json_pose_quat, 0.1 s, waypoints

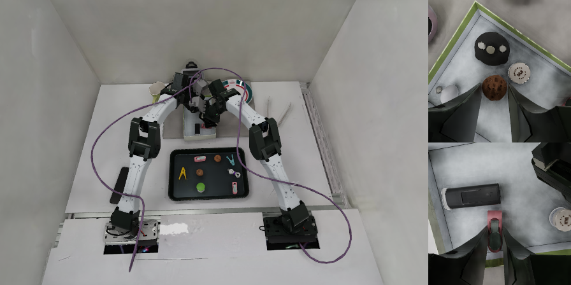R 479 12 39, 5 62 -78, 100 -10 -1, 17. L 583 50 48, 43 -60 -68, -80 -59 1, 30. Camera -160 4 969, 50 -2 -87, -3 -100 1
{"right": {"position": [0.479, 0.012, 0.039], "rotation": [0.227, -0.700, -0.633, -0.240], "gripper": 0.017}, "left": {"position": [0.583, 0.050, 0.048], "rotation": [0.185, 0.819, -0.411, 0.356], "gripper": 0.030}}

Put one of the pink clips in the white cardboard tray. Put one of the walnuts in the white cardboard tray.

{"right": {"position": [0.480, 0.018, 0.043], "rotation": [0.238, -0.693, -0.631, -0.254], "gripper": 0.000}, "left": {"position": [0.583, 0.048, 0.044], "rotation": [0.199, 0.808, -0.420, 0.362], "gripper": 0.014}}
